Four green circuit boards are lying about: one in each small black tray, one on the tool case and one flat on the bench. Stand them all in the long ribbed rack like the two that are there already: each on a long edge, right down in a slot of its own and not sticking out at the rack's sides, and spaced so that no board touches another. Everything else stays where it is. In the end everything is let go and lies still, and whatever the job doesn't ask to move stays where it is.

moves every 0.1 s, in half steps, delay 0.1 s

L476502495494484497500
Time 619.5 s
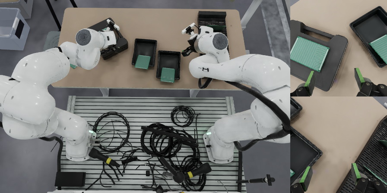C569 R566764427482585549578482560082e612652304 L455762429520586547583510446082e407651305

L455506489488470495500
L442504487488466495500
L446504487488464495500
L446506487488464495500
L446504487486466496500
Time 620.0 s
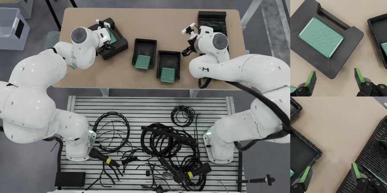C569 R566764427482585549578482560082e612652304 L443764426512590543596501470082e407652301

L446502487487466493500
L446504487487464493500
L447506488487464493500
L446504487485466494500
L447502488485466494500
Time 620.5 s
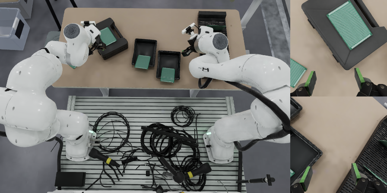C569 R566764427482585549578482560082e612652304 L429765423505594534600494504082e408652298

L446502487488464495500
L447504488488464495500
L446506487487466493500
L447504488485466494500
L447506488485466494500
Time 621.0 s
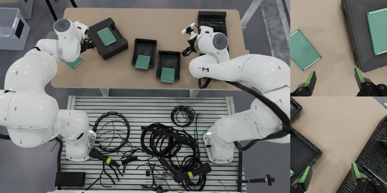C569 R566764427482585549578482560082e612652304 L415767419501597523593491537082e409652298

L448506490485464494500
L447506491487464493500
L448510490487466493500
L450514489487466493500
L458526491487466493500
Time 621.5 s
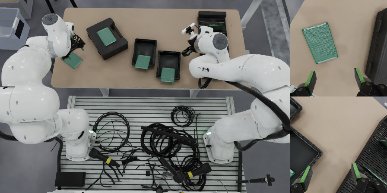C569 R566764427482585549578482560082e612652304 L401769416501599511575492566082e409652303

L468530495488470495500
L481524499492480498500
L491520500497492499500
L495518498
L496524498
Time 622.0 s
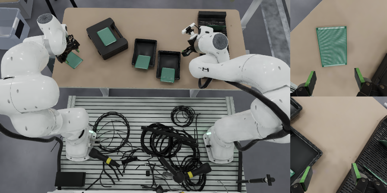C569 R566764427482585549578482560082e612652304 L395776415502600504561496579082e408652310

L497520502
L497514502500498500500
L497512502
L498514501
L499516503
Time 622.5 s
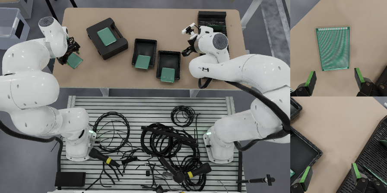C569 R566764427482585549578482560082e612652304 L394780415502600503560496580082e407652313

L500512500
L501504502
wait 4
L502504499
L502510499
L502516496502502499500
